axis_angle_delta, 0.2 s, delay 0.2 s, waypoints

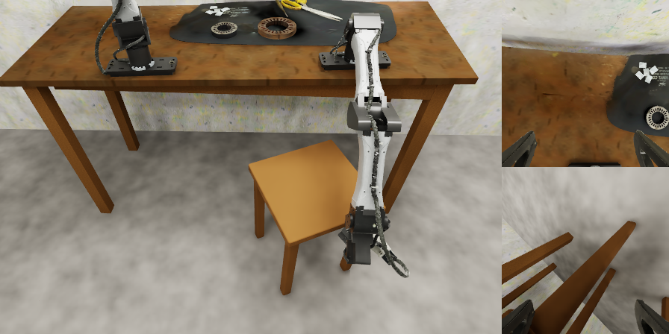R -363 -341 -343, 37 -43 -82, -38 74 -56, 93. L 273 355 312, 46 -2 -89, 2 -100 3, 93. Camera -881 0 539, 67 0 -75, -2 -100 -2

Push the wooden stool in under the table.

right position: -0.2 -0.1 0.1; rotation: 0.35 -0.51 -0.78 1.0
left gripper: 9.3
